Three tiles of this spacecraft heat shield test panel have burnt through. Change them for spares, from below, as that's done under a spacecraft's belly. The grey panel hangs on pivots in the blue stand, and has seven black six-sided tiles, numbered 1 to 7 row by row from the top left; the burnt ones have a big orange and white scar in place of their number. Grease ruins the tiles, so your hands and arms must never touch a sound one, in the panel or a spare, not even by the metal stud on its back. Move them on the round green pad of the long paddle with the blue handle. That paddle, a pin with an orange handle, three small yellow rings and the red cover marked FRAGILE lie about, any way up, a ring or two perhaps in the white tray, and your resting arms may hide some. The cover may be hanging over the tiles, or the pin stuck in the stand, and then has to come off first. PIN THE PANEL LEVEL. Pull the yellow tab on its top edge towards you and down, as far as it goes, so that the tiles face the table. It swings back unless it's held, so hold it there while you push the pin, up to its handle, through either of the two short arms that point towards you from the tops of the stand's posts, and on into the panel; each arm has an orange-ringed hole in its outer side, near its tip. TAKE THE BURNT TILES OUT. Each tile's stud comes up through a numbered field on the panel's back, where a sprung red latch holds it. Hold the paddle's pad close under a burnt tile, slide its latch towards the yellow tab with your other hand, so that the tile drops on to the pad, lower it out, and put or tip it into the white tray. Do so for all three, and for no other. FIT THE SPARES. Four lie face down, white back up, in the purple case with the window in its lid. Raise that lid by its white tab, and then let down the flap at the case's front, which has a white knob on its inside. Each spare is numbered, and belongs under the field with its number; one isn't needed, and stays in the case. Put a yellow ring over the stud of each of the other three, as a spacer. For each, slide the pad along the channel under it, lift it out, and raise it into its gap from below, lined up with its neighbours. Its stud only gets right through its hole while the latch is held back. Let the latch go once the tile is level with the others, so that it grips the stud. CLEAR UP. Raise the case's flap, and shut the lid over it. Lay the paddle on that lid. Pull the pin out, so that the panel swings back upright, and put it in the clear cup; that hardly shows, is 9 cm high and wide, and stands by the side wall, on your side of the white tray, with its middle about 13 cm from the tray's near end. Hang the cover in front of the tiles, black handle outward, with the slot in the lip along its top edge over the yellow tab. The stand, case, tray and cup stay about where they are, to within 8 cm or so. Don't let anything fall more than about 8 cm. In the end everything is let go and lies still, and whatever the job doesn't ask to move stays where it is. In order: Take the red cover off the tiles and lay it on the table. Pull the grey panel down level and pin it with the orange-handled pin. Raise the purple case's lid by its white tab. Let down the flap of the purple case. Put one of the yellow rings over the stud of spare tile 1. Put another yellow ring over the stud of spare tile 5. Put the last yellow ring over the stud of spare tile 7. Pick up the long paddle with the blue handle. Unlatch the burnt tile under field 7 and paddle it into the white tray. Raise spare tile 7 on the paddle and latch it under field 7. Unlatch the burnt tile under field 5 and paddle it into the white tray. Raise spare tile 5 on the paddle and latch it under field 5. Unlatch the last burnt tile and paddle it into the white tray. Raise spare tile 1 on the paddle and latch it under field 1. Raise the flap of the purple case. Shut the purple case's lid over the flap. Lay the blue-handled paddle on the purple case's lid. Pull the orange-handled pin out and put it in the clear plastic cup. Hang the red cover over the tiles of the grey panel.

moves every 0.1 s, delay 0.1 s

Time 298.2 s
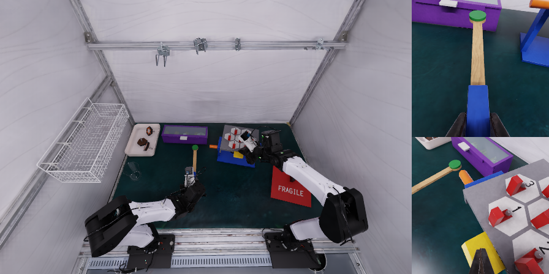C549 R542673378441560554566497575000 L484697355507545589599490497020

L511467526506514496490
L513464527507514496490
L515460529509514494490
L516457531510514494490
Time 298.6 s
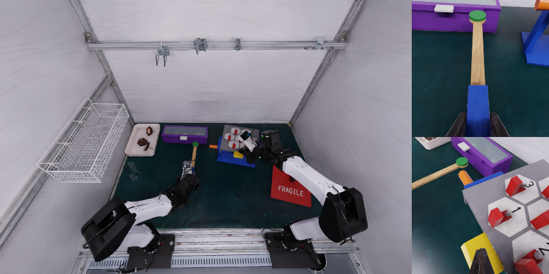C549 R542673378441560554566497575000 L481696362512547587599494490020

L515458531510515494490
L515460532509515494490
L514463532509515495490
L514464531509515495490
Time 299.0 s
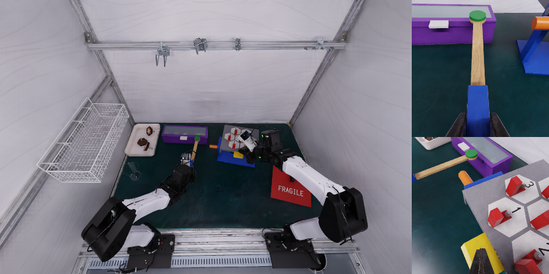C549 R542673378441560554566497575000 L480692370519547586598494481020

L513464531510516495490
L512463532510516495490
L511463532511516496490
L511463533511516496490
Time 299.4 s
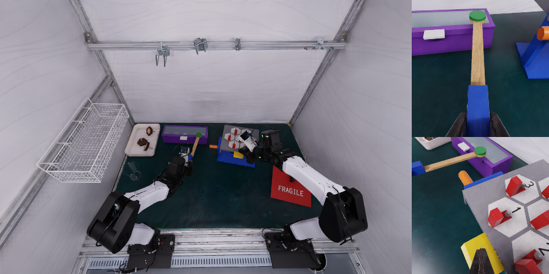C549 R542673378441560554566497575000 L478690378526548584596495473020

L511464532511517496490
L509465532511517496490
L508465532511517497490
L507466531510518497490
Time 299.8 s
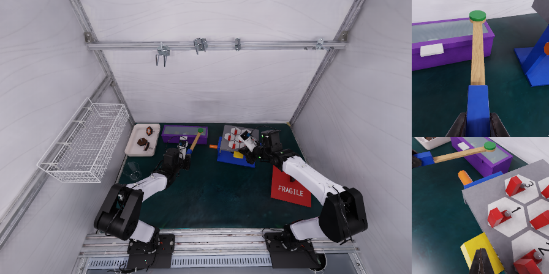C549 R542673379441560554566497575000 L476688386534547581593495464020

L507467532510518498490
L505469531510518498490
L504471530509519498490
L503473530509520498490
